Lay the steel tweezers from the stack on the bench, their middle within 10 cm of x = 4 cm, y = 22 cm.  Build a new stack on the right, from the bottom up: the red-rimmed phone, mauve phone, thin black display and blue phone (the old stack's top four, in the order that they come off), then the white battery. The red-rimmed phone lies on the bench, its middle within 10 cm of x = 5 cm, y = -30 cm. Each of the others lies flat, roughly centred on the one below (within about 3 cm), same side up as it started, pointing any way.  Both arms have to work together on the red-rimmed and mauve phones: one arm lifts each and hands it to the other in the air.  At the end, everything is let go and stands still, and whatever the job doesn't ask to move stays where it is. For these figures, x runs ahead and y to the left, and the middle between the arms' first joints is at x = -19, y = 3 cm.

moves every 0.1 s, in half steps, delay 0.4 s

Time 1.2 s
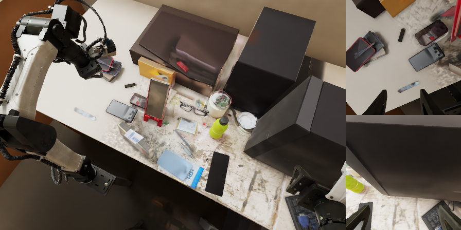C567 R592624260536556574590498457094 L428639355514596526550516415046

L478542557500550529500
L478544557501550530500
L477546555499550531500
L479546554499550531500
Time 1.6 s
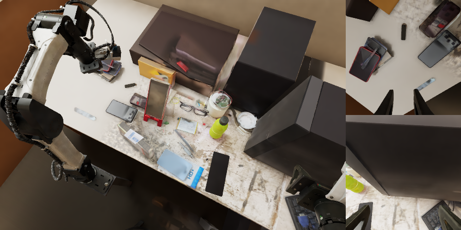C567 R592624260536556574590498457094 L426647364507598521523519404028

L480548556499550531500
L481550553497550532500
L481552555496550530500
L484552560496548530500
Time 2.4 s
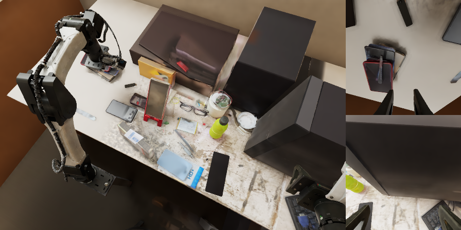C567 R592624260536556574590498457094 L421664379490598517475514404028

L505518526500514509500
L507516521499510507500
L508518523498508505500
L508520518496508506500
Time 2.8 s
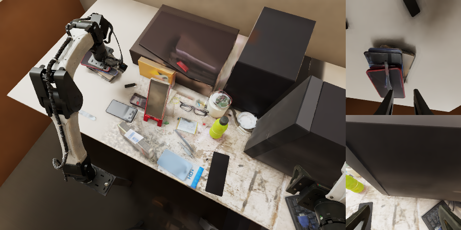C567 R592624260536556574590498457094 L419671386484597518462511408028

L509522515495508504500
L509520514495506504500
L509518514495506504500
L510518511495506504500
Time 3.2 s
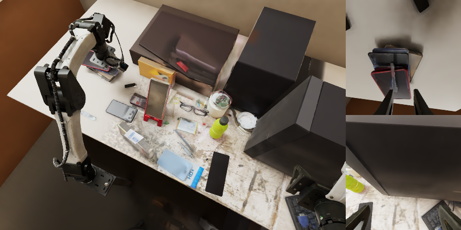C567 R592624260536556574590498457094 L419673390483596520458512410028

L507514506495506504500
L506512499495506504500
L506508499495506504500
L506508499495506504500
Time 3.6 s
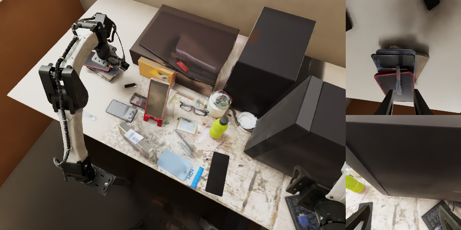C567 R592624260536556574590498457094 L420675393483596521457512410028

L505508497495506504500
L505508497495506504500
L505508496495504504500
L503506497
L499504494
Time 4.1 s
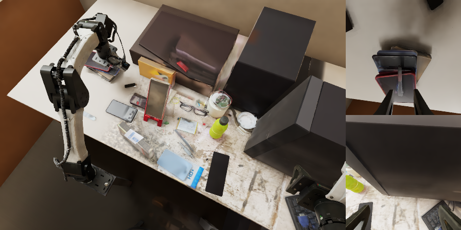C567 R592624260536556574590498457094 L420676394483596521457512410028

L497502493
L496500491
L498500492
L498500492
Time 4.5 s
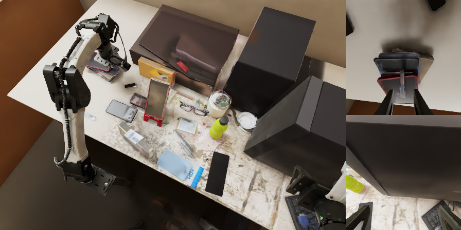C567 R592624260536556574590498457094 L421677395482596521455511411028

L497500495
hold
hold
hold
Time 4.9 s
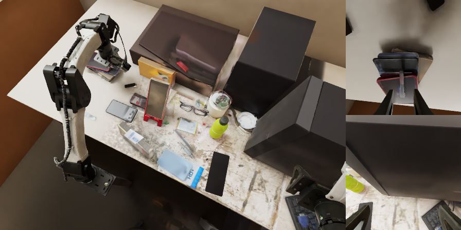C567 R592624260536556574590498457094 L421677394481596520455510411028

hold
L497510508
L497520512502496499500
L496526515
L497528517
L498526519
L498524521505496497500
